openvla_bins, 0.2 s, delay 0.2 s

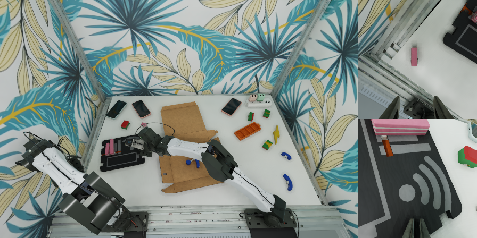R -212 149 951, -64 14 76, 13 -95 28, 6. L -414 235 708, -6 55 83, 74 -53 41, 41. Camera 859, -2 -62 -78

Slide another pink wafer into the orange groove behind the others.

128 128 128 128 128 128 16 128 144 148 123 133 122 116
